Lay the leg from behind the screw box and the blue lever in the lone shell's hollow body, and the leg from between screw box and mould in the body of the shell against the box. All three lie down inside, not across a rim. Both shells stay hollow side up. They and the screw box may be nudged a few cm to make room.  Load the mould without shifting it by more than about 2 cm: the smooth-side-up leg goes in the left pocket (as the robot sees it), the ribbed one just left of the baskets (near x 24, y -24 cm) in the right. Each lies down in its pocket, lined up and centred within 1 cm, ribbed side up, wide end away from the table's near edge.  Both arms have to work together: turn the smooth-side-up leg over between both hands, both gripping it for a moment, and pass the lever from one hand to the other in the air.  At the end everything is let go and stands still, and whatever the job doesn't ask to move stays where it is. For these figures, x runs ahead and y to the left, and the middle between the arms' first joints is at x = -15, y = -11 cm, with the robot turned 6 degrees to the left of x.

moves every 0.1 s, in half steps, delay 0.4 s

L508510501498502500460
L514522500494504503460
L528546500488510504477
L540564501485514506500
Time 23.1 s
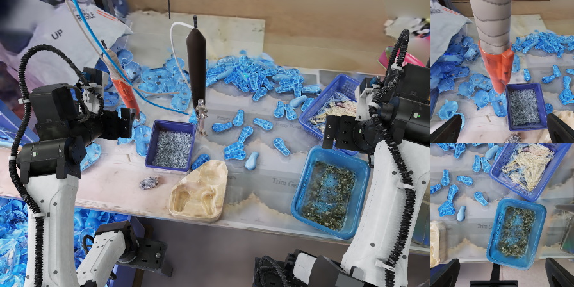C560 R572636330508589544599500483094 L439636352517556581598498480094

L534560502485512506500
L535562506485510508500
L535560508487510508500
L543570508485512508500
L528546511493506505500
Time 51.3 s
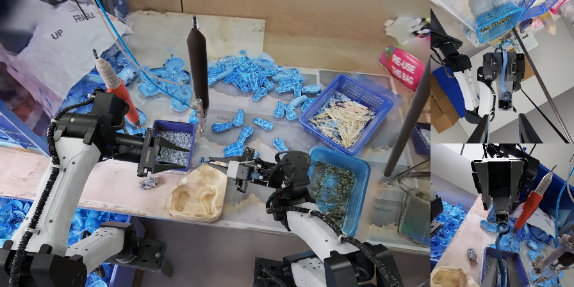C560 R495649323403494522522451584010 L483638320594533496520450584032

hold
R500500500500500500490
hold
R502500500500500500504
hold
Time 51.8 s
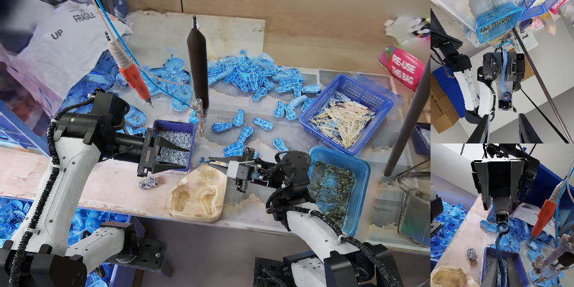C560 R495649323403494522522451584010 L483638320594533496520450584032

R500500500500500500490
hold
R500500498500500500504
hold
R500500500500500500490
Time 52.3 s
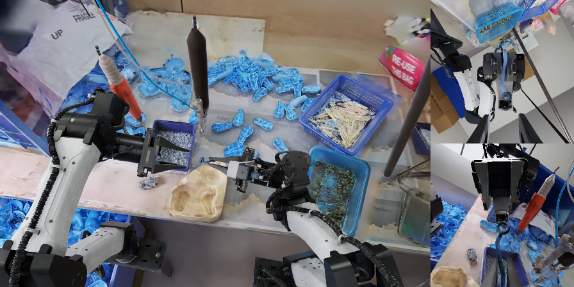C560 R495649323403494522522451584010 L483638320594533496521450584032

hold
R500502500500500500504
hold
R500502500500500500490 L506500501498500500500
L512502500496502499500
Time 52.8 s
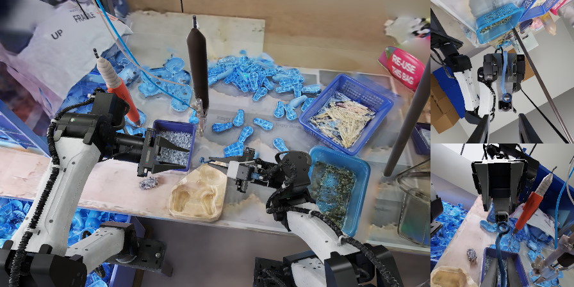C560 R495649323403494522522451584010 L483638320594533496521450584032

R500502500500500500504 L525506503488502498500
L535510504483502496500
R500502500500500500490 L527510503484500498500
L525506505486498498500
R500502500500500500504 L525502505490498497500
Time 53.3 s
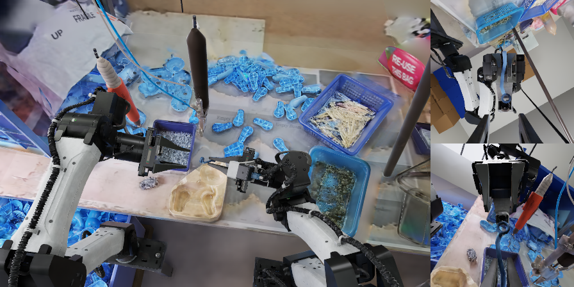C560 R495649323403494522522451584010 L484638320594533496521450584032

L526506501492498497500
R500502500500500500490 L518504500494498497500
L514500500
R500502500500500500504 L514500500
L518504498
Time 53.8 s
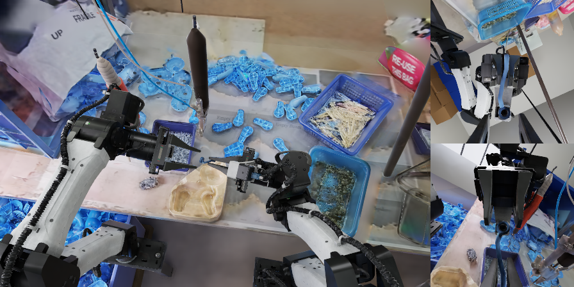C560 R495649323403494522522451584010 L490640320594532490523457588032

R500504500498500500490 L514502498
R500504500 L512502498
R500504500498500498504 L512502498
L508502497
R500504500498500498490 L504498499
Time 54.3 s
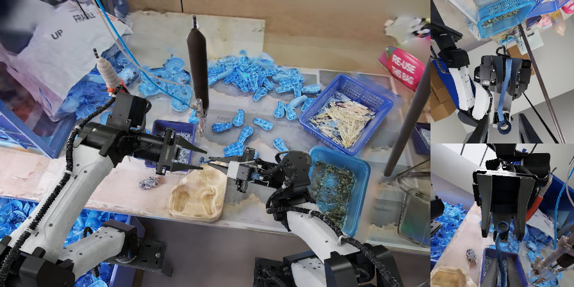C560 R495649323403493522522450584010 L493641320595530490523459588032

hold
R500502500498500500504
L502498498502498500474
R500500500500500500490 L502498498502498500474
L502500498500498500488
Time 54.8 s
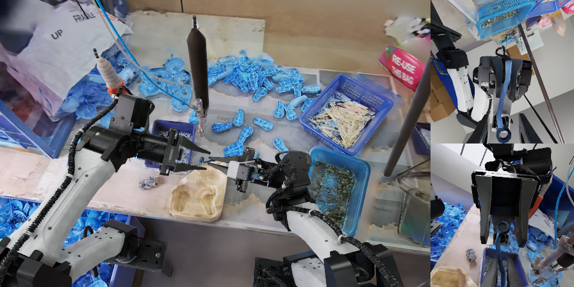C560 R495649323403494522522450584010 L494641320595530490522460589032

R500500498500500500504 L502500498502500500494
L502500500500500500494
R500500500500500500490 L500498500500500500494
hold
R500500498500500500504
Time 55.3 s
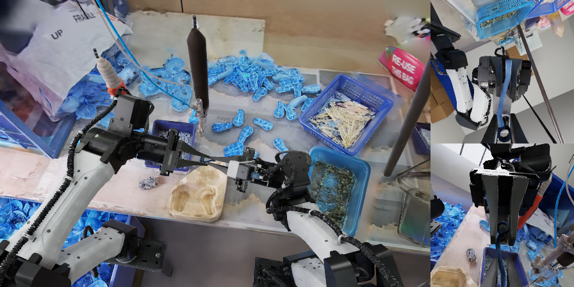C560 R495649323403494523523451584010 L494641320595531491521460589013

hold
R500500500500500500490
R500500500500500500520
R500500498500500500521
R500500498500500500516
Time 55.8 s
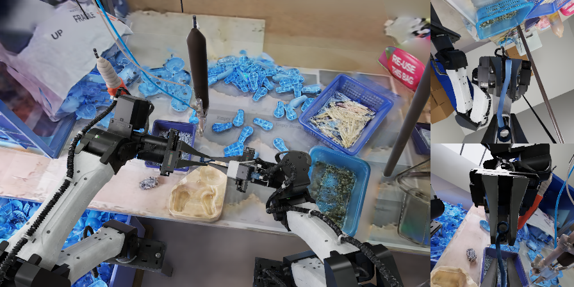C560 R495649323403494523523451584010 L494641320595531491521460589013

hold
hold
hold
R512502502 L488498500504500499490
R523508505498502500500 L476496501506498501490
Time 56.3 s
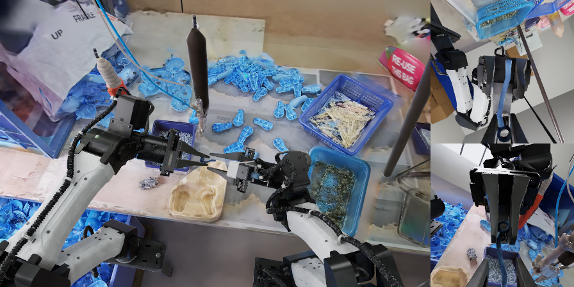C560 R495650323403494523523451584030 L494641320595531491521459589013

R542518525490512499517 L452494502517498504490
R559524547482522498517 L430488503525496507490
R568530576469534496509 L424496508539500509490
R571540596457544496500 L428510505546504512490
R574546607451552492500 L439530508555506517490
R584546616452558488500 L446538517561506520490
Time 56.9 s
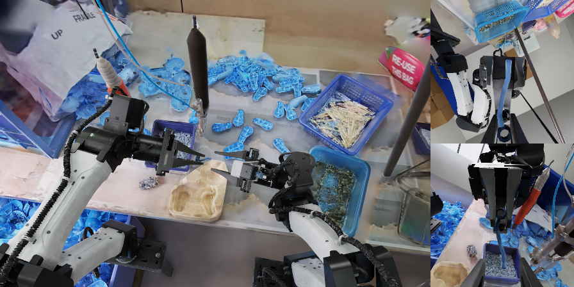C560 R499651325404495527526453584042 L490641322594533496519454587013

R595558607449562482500 L447546525566506528490
R603568595447562481500 L443556530567504532490
R607580581443560477500 L438562532567504538490
R610586570442558473500 L434560535570506539490
R607590565440552470500 L430556537572508545490
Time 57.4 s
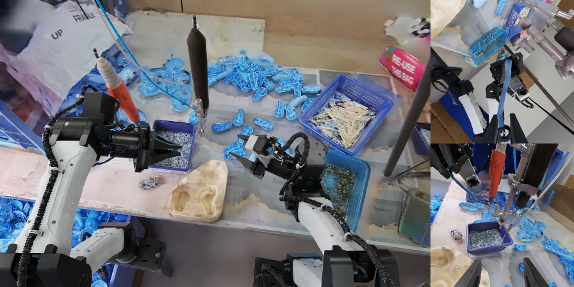C560 R512658340415508552548473583046 L477643328591539512521429567013

R605594561437546466500 L428556538571508549490
R602600553435538462500 L426556534569510553490
R601604545432534460500 L422554532568510556490
R598606526432528458500 L415554531564512560490
R597604514430522459500 L411554532561514563490
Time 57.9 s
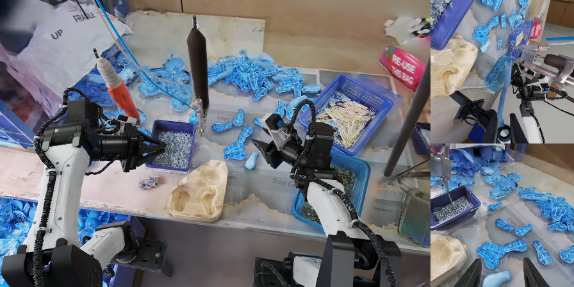C560 R530671354440541569573491568046 L466653335582549529537415538013

R592596496432516460500 L404556537555518567490
R589586486435512462500 L397558542549522570490
R570568479447508469500 L385564547542526573490
R555550477458504475500 L377570548536528576490
R538532479474502483500 L370570543530532577490
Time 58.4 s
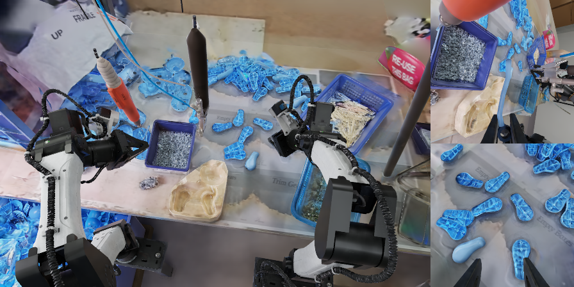C560 R546689363466578553583499555046 L451662341566558547564423506013

R527518488485500490500 L366566540528534579490
R520510497491500495500 L361564532524536578490
R517508504494500497500 L357558529522538580490
R517506508 L355558519518542578490
R515506508 L356560511512542577490
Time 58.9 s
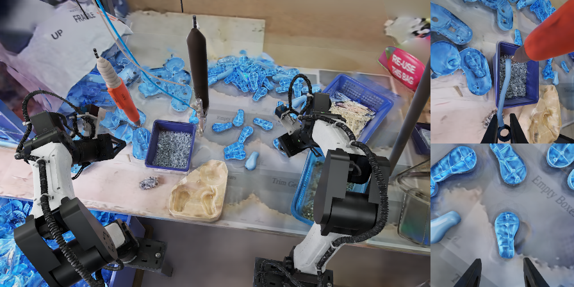C560 R555698360481593531585500552046 L430674349548569554587454483013

R513506504 L365560501507542570490
R506504501 L374558496502540564490
L400544495501534552490
L423532494499528540490
L451516496500518528490
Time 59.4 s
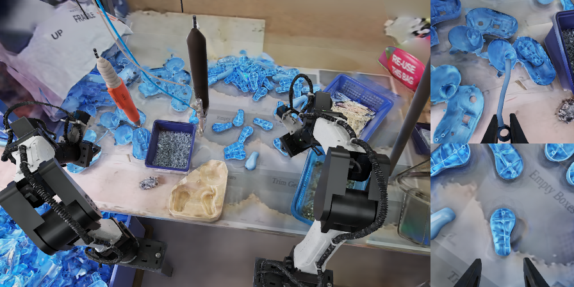C560 R557699360482594529585500552046 L406687352528580553592493462013

L467508498500512518490
L477506497499506510490
L483506494497504506490
L483506494
L485506494
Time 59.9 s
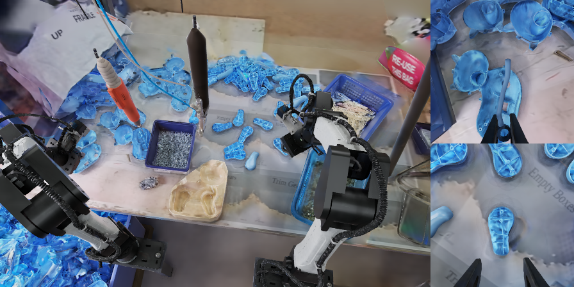C560 R557699360483594528585500552046 L392694352516584551584515448013

L489506493
L495506495
L499504496
hold
hold
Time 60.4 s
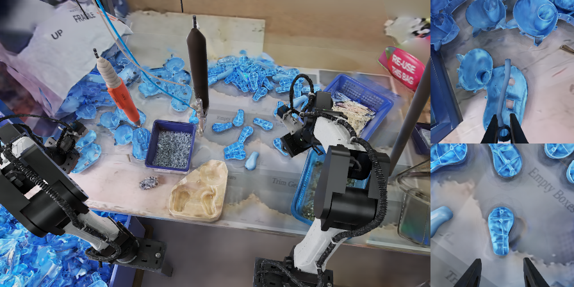C560 R557699360483594528585500552046 L390694352514585551582519446013

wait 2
R500510500 L500502498498502496490
R498518498 L498504498497504492490
R498538496500496500500 L495508495490510485490
R497554492 L499512490487516477490
R495564493 L505520489485520476490
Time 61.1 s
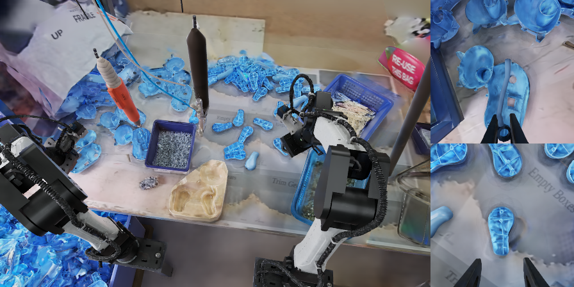C560 R557699360483594528585500552046 L389695352514585550582519446013

R495562493 L514528486486520472490
R498542500504496499500 L523536487489516475490
R498528502506496499500 L523538489493512479490
R498520500506496499500 L523534491498508484490
R496518497 L520520495500506488490
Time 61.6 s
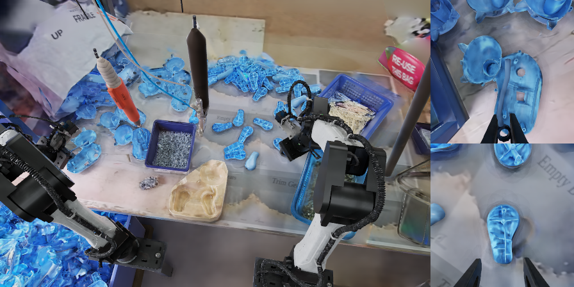C560 R557706359482595526585502553046 L383697352520588544579512440013

R495516493 L516516500503504490490
R495514493 L514516502503502492490
R495514491 L514520502503502492490
R495514491 L510520503505500491490
R495512493 L511518505505500493490
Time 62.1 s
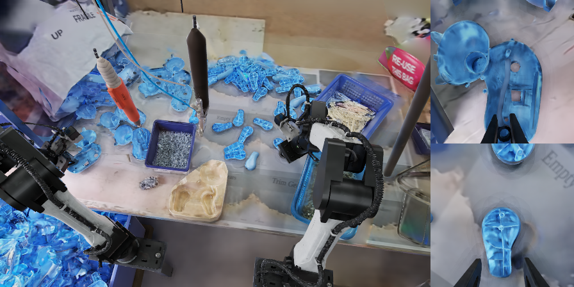C560 R557709360483595528584500554046 L383704351528588538576503435013

R498506498 L511520505505500493490
R498504498 L513520504505500493490
R498504496 L516518502505500491490
R498504496 L518514500505502491490
R498504496 L520512499503502492490
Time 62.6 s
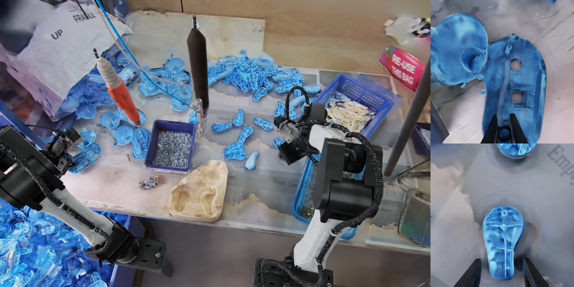C560 R557711360483594528584500554046 L383707351529588537576503435013

R498504496 L520510499503500492490
R498504496498500502466 L520510499503500492514
R498504496498500502466 L520510499503500492509
R497504494498500500482 L520510497503500492507
R499504494498500500490 L514506498501500494500
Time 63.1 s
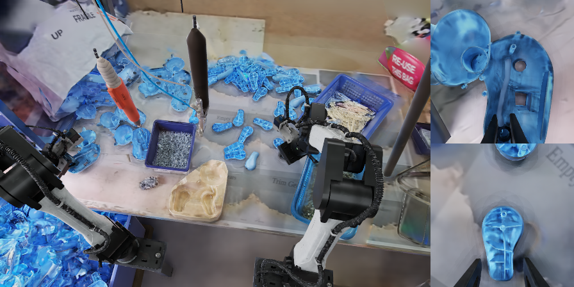C560 R557711360483594528584499554046 L382708351528588538576504435013

R499504494498500500490 L508502499
R499504494498500500490
R499504494
R499504494
R499504494
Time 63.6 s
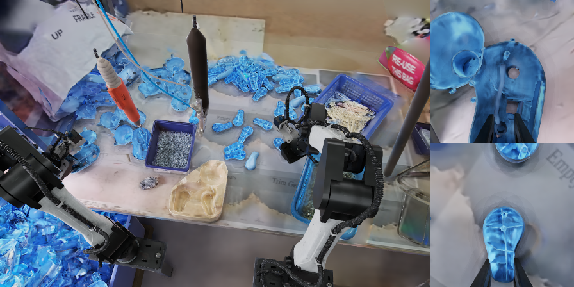C560 R557711360482594529584500554023 L384709351531587539576502435022

R499504494
R499504494
R499504494
R499504494
R499504494
R499504494
R499504494
R499504494
R499504494
R499504494
R499504494
R499498494 L502490500
R499492492 L504480498500500502500
R499476490 L509456495501500506500
R496458486 L517430490503500510500
R496432482 L536406483502494512500
R493408479 L552396479499488510500
R489398479 L571416475494480503525
R484398482 L583438473489474495525
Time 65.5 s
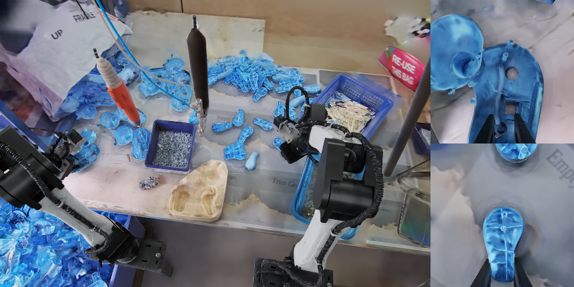C560 R557711360482594529584500555023 L385708351531587540576503435022

R480408482 L583458471487470492514
R471424476 L581464473485466490500
R460436469 L580462476487464492500
R454446460 L581462475487462492500
R467460464 L554472479489468493500
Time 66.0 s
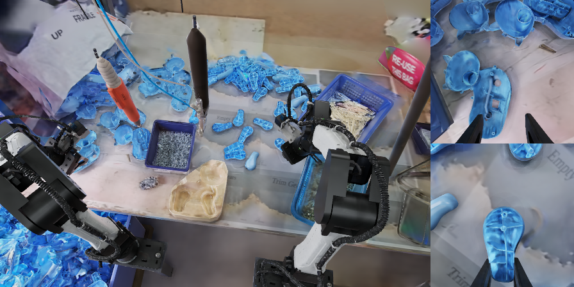C560 R556702355481595527584501555023 L395692348523586545580509441046

R469464464500506498490 L552476481489470495500
R467466462500508498490 L558480480487470496500
R456464453502506498490 L578476478488470498500
R468464468502506498490 L554478483492476499500
R470464468504508498490 L548482484492474501500
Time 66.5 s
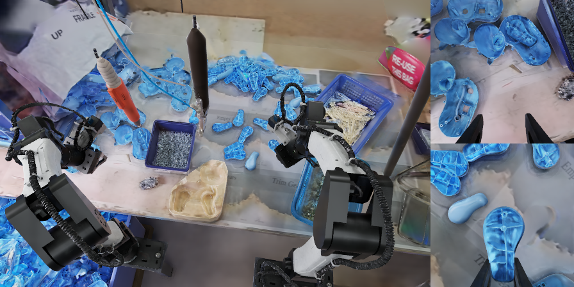C560 R549696349480594527583501556023 L411685346522587545588502453046

R469466466501508496490 L553486485490476503500
R460466455501508496490 L571484485491478505500
R472466469504508498490 L547482488495480505500
R474468467504510498490 L539484487495476507500
R471470461504510498490 L545486488493474507500
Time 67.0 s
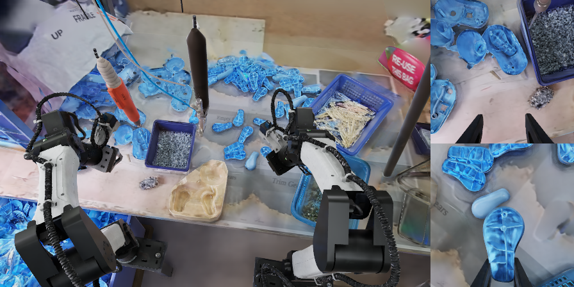C560 R542694342480594526582502557023 L425682344520588543592498461046

R460468453503506496490 L565482489495478509500
R472468467504508498490 L541482493499478506500
R473470465504510498490 L533476508501474508500
R468472456502510498490 L537470521501472510500
R464472452502508498490 L546468528501478510500
